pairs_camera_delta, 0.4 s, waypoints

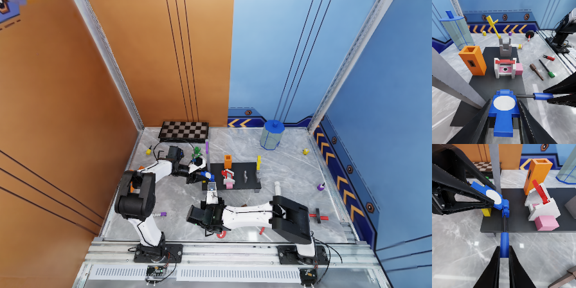R -16 246 850, -2 -32 95, 100 -3 1, 13. L -51 154 890, 91 24 33, 3 77 -64, 40. Camera 897, -1 -64 -77

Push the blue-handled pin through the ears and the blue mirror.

R: position x=+0 y=+0 z=+0 grip=-13 | L: position x=-1 y=+8 z=+8 rotation rx=-0.8 ry=-1.2 rz=+0.4 grip=-40
